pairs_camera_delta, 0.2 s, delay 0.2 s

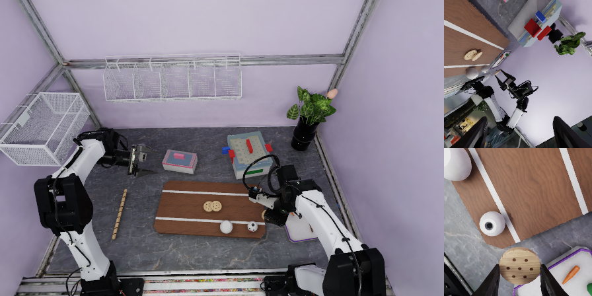R 172 244 823, -26 53 81, 47 -66 58, 43. L -241 52 830, 95 15 29, 17 -98 -7, 69. Camera 881, -1 -64 -77

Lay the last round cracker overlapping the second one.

R: position x=-57 y=-32 z=+7 rotation rx=+3.5 ry=-7.0 rz=-4.6 grip=-43 | L: position x=+0 y=+0 z=+0 rotation rx=-0.1 ry=+0.0 rz=+0.1 grip=+1
